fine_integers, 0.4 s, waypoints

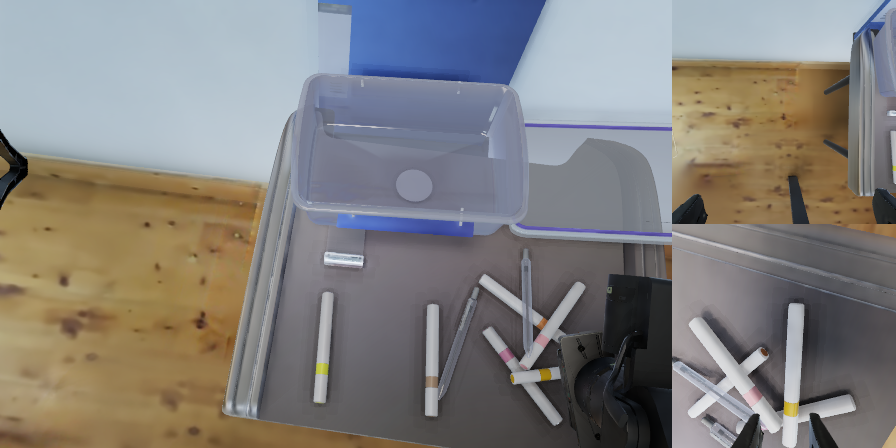R 201 -260 74, 29 -14 -95, -94 -23 -25, 29. L 274 273 316, 46 -2 -89, -1 -100 2, 93. Camera 102 -16 704, 36 3 -93, 8 -100 0
20115,-25989,7434,-23563,19025,-4922,2913,27429,27285,31621,30337,-89,7439,9320

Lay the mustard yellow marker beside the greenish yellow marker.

21451,-25724,2085,-25088,20449,-858,2956,27428,27285,31629,30336,-90,7443,9320
